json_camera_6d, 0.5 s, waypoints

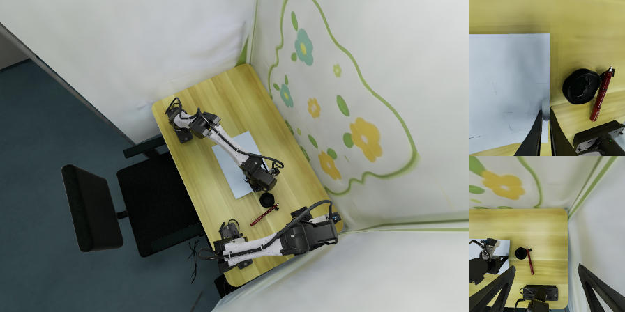R 274 247 970, 42 3 91, 44 87 -23, 92. L 108 145 1283, 16 46 88, 40 78 -48, 9. Camera 1320, 0 -28 -96
{"right": {"position": [0.274, 0.247, 0.970], "rotation": [0.795, -0.497, -0.348, 0.441, 0.868, -0.229], "gripper": 0.092}, "left": {"position": [0.108, 0.145, 1.283], "rotation": [0.902, -0.427, 0.062, 0.402, 0.780, -0.480], "gripper": 0.009}}

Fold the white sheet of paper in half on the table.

{"right": {"position": [0.274, 0.247, 0.970], "rotation": [0.795, -0.496, -0.349, 0.441, 0.868, -0.229], "gripper": 0.092}, "left": {"position": [0.111, 0.134, 1.272], "rotation": [0.901, -0.431, 0.057, 0.399, 0.768, -0.501], "gripper": 0.000}}
